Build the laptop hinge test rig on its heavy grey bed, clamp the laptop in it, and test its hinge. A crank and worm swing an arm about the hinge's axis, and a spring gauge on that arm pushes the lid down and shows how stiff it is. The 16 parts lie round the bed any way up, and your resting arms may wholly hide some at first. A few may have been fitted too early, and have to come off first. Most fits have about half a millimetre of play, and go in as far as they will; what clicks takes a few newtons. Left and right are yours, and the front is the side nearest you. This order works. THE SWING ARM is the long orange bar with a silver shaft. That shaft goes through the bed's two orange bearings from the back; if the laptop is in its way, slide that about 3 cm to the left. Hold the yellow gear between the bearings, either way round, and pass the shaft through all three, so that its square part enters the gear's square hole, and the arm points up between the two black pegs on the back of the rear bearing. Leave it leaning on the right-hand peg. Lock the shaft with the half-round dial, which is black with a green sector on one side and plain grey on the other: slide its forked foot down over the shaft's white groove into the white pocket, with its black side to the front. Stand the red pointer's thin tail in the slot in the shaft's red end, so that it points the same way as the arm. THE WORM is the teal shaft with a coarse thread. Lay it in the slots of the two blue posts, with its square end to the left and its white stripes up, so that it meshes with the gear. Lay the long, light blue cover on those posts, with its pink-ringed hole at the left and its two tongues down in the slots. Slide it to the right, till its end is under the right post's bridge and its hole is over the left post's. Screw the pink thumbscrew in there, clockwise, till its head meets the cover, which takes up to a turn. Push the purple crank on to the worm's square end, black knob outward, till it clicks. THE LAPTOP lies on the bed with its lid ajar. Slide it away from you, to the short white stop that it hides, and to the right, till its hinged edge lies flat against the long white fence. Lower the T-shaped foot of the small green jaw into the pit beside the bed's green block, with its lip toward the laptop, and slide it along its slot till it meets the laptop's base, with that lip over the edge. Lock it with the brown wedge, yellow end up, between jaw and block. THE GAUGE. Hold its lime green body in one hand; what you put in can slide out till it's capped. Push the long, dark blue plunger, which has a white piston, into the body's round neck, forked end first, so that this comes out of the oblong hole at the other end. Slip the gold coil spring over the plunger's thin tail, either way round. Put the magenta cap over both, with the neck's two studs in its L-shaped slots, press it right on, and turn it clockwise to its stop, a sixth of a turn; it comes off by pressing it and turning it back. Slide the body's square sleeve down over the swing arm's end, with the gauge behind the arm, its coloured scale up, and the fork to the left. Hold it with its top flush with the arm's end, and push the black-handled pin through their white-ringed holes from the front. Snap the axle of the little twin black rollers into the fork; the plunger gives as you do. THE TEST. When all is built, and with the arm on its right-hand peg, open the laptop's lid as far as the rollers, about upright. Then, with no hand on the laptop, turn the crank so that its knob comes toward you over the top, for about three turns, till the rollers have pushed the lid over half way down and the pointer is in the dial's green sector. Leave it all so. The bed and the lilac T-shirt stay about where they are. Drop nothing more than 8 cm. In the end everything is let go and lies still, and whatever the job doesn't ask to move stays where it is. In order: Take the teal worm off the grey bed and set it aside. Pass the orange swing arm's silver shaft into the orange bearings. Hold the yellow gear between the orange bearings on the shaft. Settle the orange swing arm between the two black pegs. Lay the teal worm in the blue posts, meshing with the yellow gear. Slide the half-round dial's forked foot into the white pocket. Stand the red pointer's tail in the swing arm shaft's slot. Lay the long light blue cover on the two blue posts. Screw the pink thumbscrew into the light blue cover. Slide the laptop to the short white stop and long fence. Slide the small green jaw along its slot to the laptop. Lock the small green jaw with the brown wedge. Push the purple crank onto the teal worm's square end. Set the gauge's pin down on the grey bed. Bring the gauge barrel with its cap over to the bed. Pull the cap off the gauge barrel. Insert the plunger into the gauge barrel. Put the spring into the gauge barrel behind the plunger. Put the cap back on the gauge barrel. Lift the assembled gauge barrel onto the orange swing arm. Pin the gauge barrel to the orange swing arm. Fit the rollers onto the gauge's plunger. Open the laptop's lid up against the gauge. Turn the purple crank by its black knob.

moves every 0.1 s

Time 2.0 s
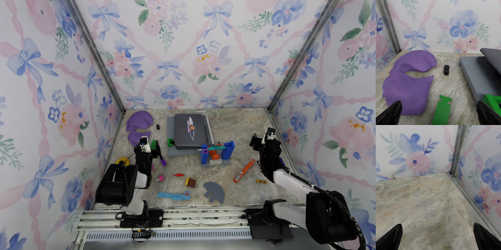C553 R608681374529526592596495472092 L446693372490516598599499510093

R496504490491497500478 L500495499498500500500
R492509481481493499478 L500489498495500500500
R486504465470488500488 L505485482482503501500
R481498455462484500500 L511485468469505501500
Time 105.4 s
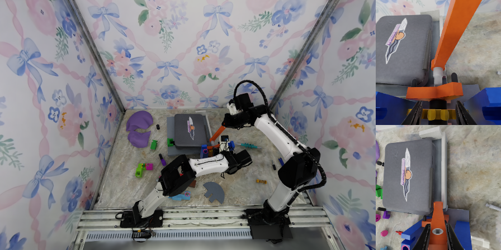C553 R552669385465584542594533512020 L545695363483552584598513511042

R486518511490498495490
R480515502493497490490
R481512497496498490490
R484512494497498491490
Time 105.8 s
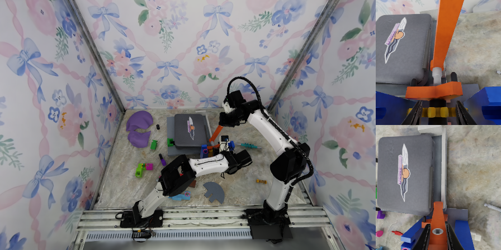C553 R548669386472587540596525513020 L545695363484552584599513511042

R497516495495500499490
R507519496493501505490
R515522495492501512490
R521525494491501517490
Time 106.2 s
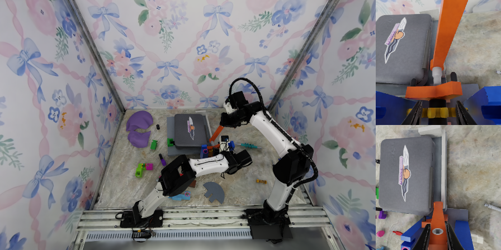C553 R550669386467585541595530512020 L545695363484552584599513511042

R519525493491500517490
R514525491491499515490
R503521488492497508490
R494518486493496502490
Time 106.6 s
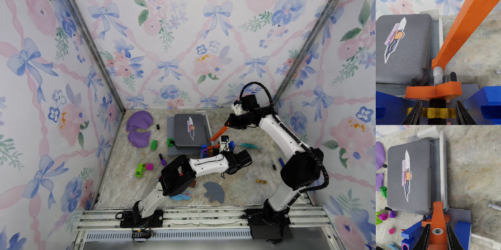C553 R556671386457580541590543509020 L545695363484552584599513511042

R484515484493495494490
R477512482493495488490
R480513483492496489490
R487517485490497493490
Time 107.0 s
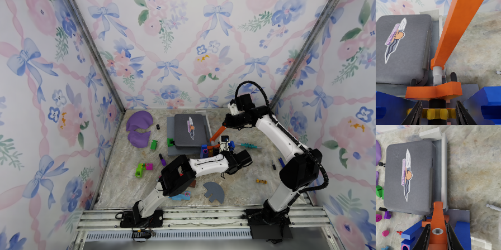C553 R552669385464582544593535512020 L545695363484552584599513511042

R492520486489497497490
R493520486489497499490
R493520486489497499490
R493521486489497499490
R493521486489497499490
R493521486489497499490
R493521502489497499490
R493521517489498499490
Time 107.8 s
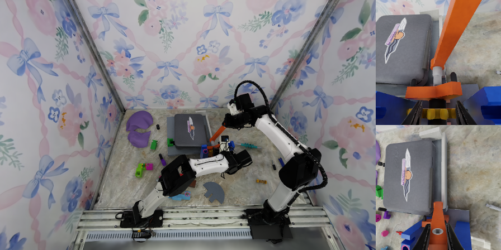C553 R552669385465583542593534511020 L545695363484552584599513511042

R484518513490497493490
R478515503493497489490
R479511497496497489490
R483512495496498491490
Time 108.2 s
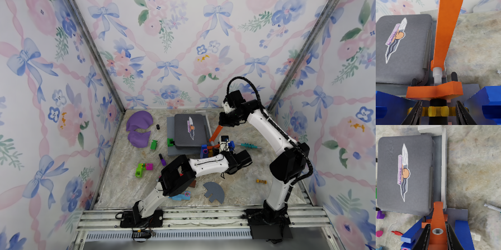C553 R547669386472588539596524513020 L545695363483552584598513511042

R496516495494500500490
R507519495493501506490
R515522494492501513490
R519524494492501517490
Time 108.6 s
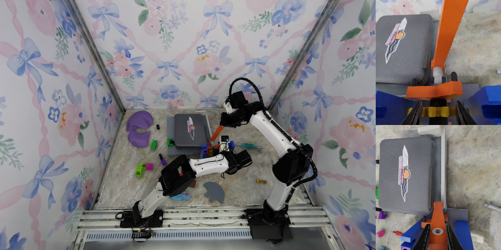C553 R550669386468585541595530511020 L545695362484552584598513511042

R517524493492500517490
R514524492491499515490
R502521489492497508490
R494519486492496502490
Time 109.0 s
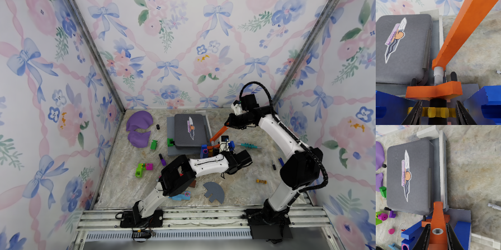C553 R556671386458581541590543508020 L545695362484552584599513511042

R484514484493495494490
R478512482493495489490
R480513483493495490490
R486517485491497493490
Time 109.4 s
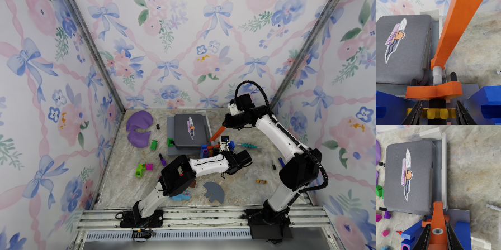C553 R552669385464582544593535512020 L545695363484552584599513511042

R492520487489498498490
R492520487489497498490
R493521487489497499490
R493521487489497499490
R493521487489497499490
R493521487489497499490
R495519490489498499490 L500499500
R497517494490498499490 L500498500
R498515496491498499490 L500498500499500500486
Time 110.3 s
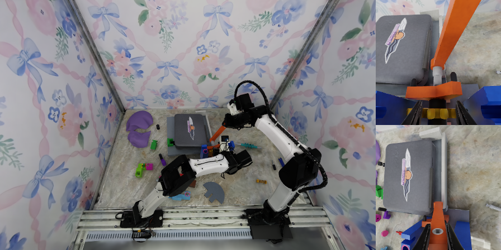C553 R552669385464583543593534512020 L545695362484552584599513511039

R499513498492498499490 L500498500499500500486
R499511500493499500490 L500497501500500500492
R500509502494499500490 L501495502
R501508503494499500490 L502494503
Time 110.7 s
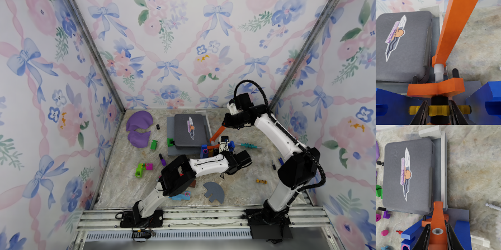C553 R552669385465584542593534511020 L544696362483554583598515510028

R501506505495499500490 L502495503
R502504507496499501490 L502495503
R503501512 L502495503
R502501512 L502495502
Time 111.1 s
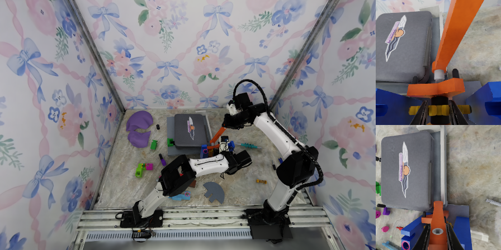C553 R552670384465586538594533511020 L544696362483554583598515510028

R501501511 L502495502
R501501511 L502495502
R501501511 L501496502
R501501511 L500497502
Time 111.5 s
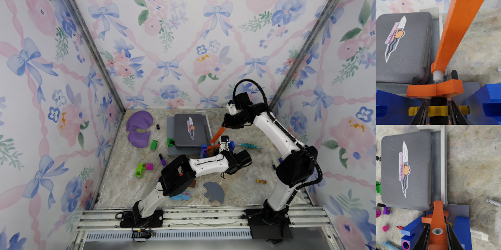C553 R552670384465586537593534511020 L544695362484553583598514510028

R501501510 L500497501
R500499508 L500498501
R500498507503500500490
R500498507503501500490
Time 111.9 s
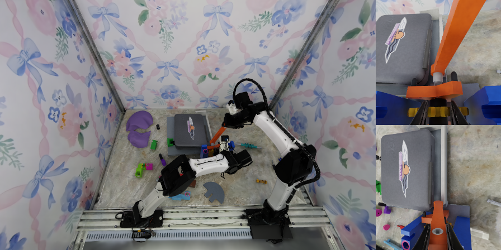C553 R552671384464586536593535511020 L545695362484553584598514511028

R500498506503501500490
R500498506503501500490
R500498506503501500490
R500498506503501500490
R500499505
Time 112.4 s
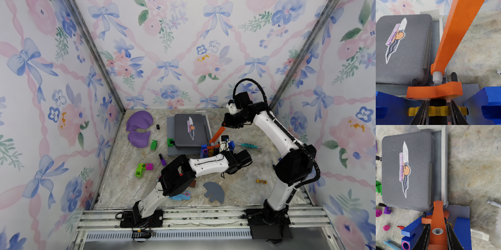C553 R552670385463586536593535511020 L545694363483552584598513511028

R500499505
R500499504
R500500503
R501500503
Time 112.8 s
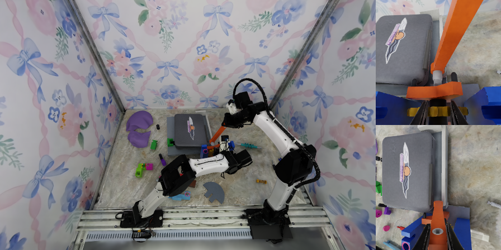C553 R552670385463585537593535512020 L545694363483552584598513511028

R500500503
hold
R501502498
R501503496
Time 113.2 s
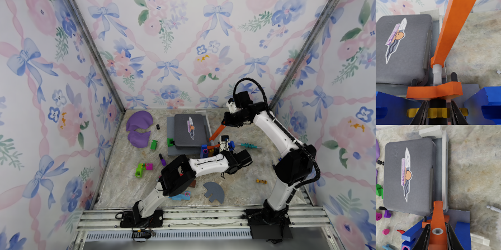C553 R552669387463584540593535512020 L545694363483552584598514511028

R501503496
R501503496
R501503496
R501504496497500499490 L498500499500500495500
R502504496496500499490 L496500499500500490500
R500504494496500499490 L494499499501500486500
R499502493496499499490 L495492500501500481500
